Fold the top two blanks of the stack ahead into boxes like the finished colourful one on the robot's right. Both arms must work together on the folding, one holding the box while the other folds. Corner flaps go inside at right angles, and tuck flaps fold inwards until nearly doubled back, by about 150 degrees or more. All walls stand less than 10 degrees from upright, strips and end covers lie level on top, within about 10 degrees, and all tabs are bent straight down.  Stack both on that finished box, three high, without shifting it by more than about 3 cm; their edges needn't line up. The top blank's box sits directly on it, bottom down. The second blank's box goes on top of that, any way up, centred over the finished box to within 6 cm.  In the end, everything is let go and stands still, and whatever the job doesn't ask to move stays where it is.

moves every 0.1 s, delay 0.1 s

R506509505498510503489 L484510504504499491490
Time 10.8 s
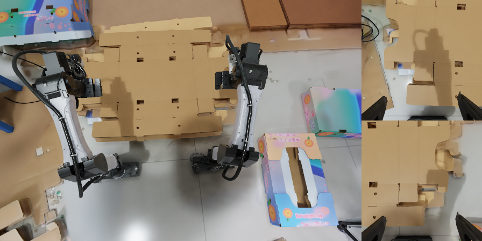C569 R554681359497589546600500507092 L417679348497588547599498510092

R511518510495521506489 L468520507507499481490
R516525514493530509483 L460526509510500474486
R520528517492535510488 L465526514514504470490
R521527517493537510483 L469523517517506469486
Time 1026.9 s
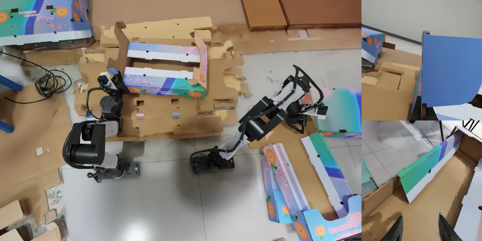C569 R642711319555553436439473425044 L437700383502487599595470494003

R511510502497509490500
R511513501495508493500
R509515500495507495500
R507513499495505495500
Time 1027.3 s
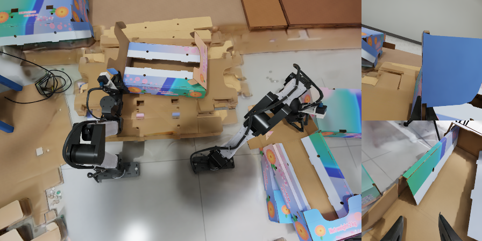C569 R645714321553550431431478431044 L437700383502487599595470494003

R506510499495504496500
R506509499494504497500
R507510499494504497500
R507512499494503497500
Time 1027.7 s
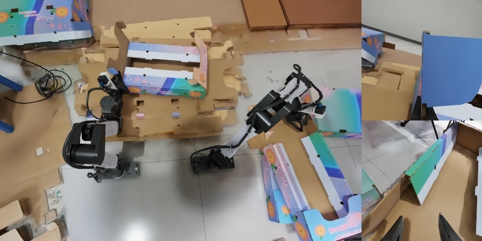C569 R647716322551548429427479434044 L437700383502487599595470494003

R505510497494503498500
R503506496494502498500
R503504496494501498500
R502503496494500499500
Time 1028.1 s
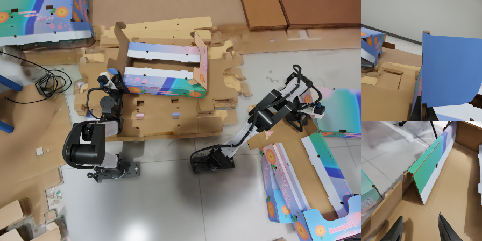C569 R648718323550547427426480436044 L437700383502487599595470494003

R502504496494500499500
R502504496494500499500
R502504496495500500500
R501503497496500500500
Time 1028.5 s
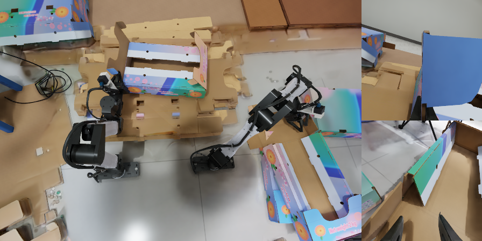C569 R648718322550545426425479437044 L437700383502487599595470494003

R500501498
hold
hold
R499502499
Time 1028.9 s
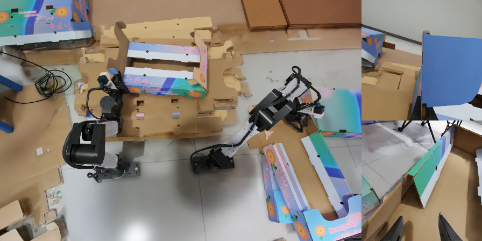C569 R649719322550542425425478437044 L437700383502487599595470494003

R499502499
R499502499
R499502499
R499502499
R499502500
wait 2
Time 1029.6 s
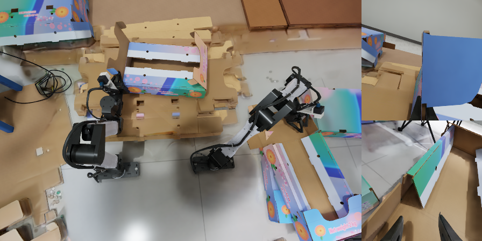C569 R648719321550542425425478438044 L437700383502487599595470494003

hold
R501504493
R502507485
R503507478500498501500
R503499477
R504488481500497499500
